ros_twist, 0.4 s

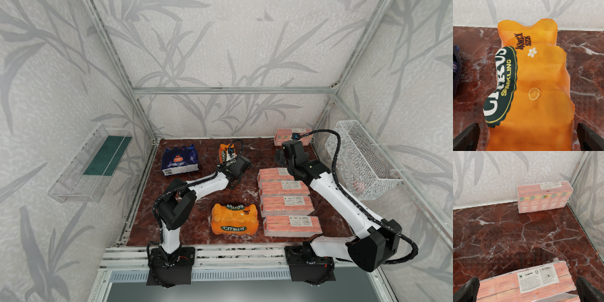R 370 -240 283, 80 -24 -55, -24 -97 8, 91. L 411 39 146, 82 9 -57, 9 -100 -2, 89. Camera -116 57 901, 64 0 -77, -1 -100 -1

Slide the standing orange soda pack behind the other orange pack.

right_twist: {linear: {x: 0.000, y: 0.000, z: 0.000}, angular: {x: 0.00, y: 0.00, z: 0.00}}
right_gripper: {position: 0.091}
left_twist: {linear: {x: -0.087, y: 0.032, z: -0.035}, angular: {x: 0.06, y: 0.13, z: -0.67}}
left_gripper: {position: 0.079}
